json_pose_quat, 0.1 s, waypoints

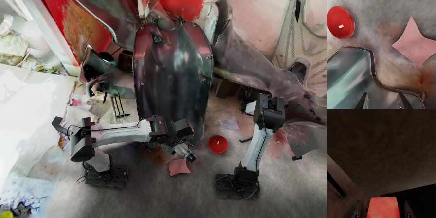R 538 -438 13, 81 -30 -50, -36 -93 -2, 60. L 114 -19 158, 16 -35 -92, -70 62 -35, 40. Camera -198 40 990, 51 2 -86, 8 -100 2
{"right": {"position": [0.538, -0.438, 0.013], "rotation": [0.083, 0.850, -0.165, 0.494], "gripper": 0.060}, "left": {"position": [0.114, -0.019, 0.158], "rotation": [0.003, -0.387, 0.901, -0.194], "gripper": 0.040}}

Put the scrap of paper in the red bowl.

{"right": {"position": [0.535, -0.438, 0.007], "rotation": [0.082, 0.854, -0.167, 0.485], "gripper": 0.036}, "left": {"rotation": [0.002, -0.386, 0.902, -0.194]}}
